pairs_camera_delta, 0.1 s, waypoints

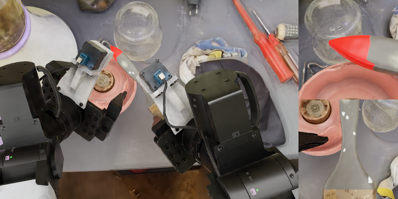R 31 20 652, -38 -27 89, 76 -63 13, 40. L -80 -27 714, 43 -46 78, 82 56 -12, 83. Camera 824, 0 -20 -98

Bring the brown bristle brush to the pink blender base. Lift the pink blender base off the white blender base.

R: position x=-5 y=+1 z=-13 rotation rx=+0.9 ry=-1.4 rz=-1.2 grip=-13 | L: position x=+5 y=-5 z=-11 rotation rx=+1.8 ry=+1.1 rz=+2.0 grip=-12
